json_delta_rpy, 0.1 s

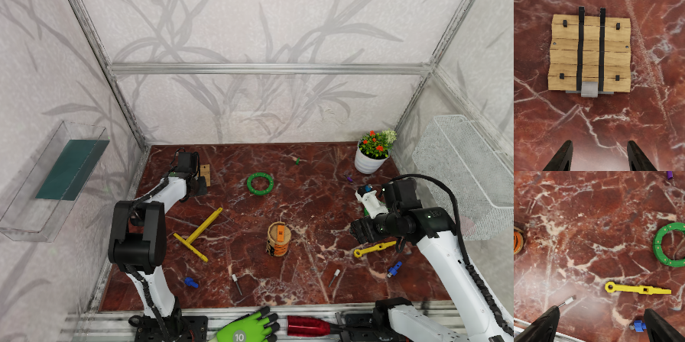R 231 -262 182, 41 14 -90, 34 -94 1, 77. L 452 283 73, 51 4 -86, 16 -99 5, 49. Camera -124 66 885, 63 -1 -78, -1 -100 1

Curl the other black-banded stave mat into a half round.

{"left": {"position": {"x": 1.6, "y": 1.5, "z": -2.0}, "rotation": {"roll": 0.3, "pitch": -0.2, "yaw": -0.2}}}
